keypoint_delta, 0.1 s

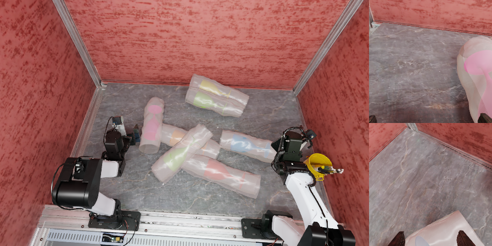R 433 788 403, 45 56 69, 65 32 -69, 50. L -267 847 509, -1 34 94, 100 -8 4, 93. Camera 941, 0 85 53, 100 0 0

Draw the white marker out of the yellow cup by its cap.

R497497477562528447509521435
